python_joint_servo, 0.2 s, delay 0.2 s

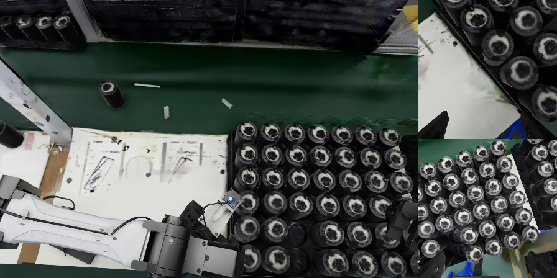R joints -13 75 97 -83 -6 -12, 272 -371 306, 49 0 -87, 1 -100 0, 95. L joints -79 102 87 -60 -26 -56, 147 -36 156, 48 -15 -86, -34 -94 -2, 84. Camera 70 -52 801, 38 16 -91, 38 -92 0
right.servo_j([-0.221, 1.317, 1.694, -1.455, -0.109, -0.213])
right.gripper.move(0.095)
left.servo_j([-1.376, 1.774, 1.522, -1.050, -0.452, -0.972])
left.gripper.move(0.084)

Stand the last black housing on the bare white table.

left.servo_j([-1.226, 1.580, 1.301, -0.971, -0.407, -0.868])
